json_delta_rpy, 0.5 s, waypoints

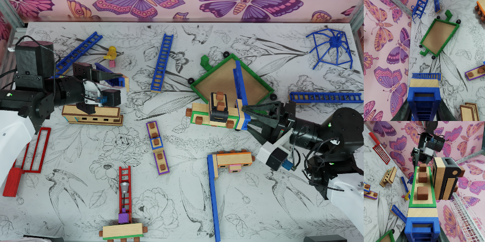R 280 -131 257, 32 95 1, 40 -15 91, 31. L 373 150 238, 45 -73 -51, -73 3 -68, 31. Camera 3 2 866, 40 0 -92, 0 -100 0

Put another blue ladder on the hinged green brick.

{"right": {"position": {"x": -0.6, "y": -0.1, "z": 0.9}, "rotation": {"roll": 0.0, "pitch": -0.2, "yaw": 0.0}, "grip": 0.00}, "left": {"position": {"x": -75.3, "y": -106.3, "z": 40.1}, "rotation": {"roll": -6.8, "pitch": -21.2, "yaw": -26.2}, "grip": 0.00}}
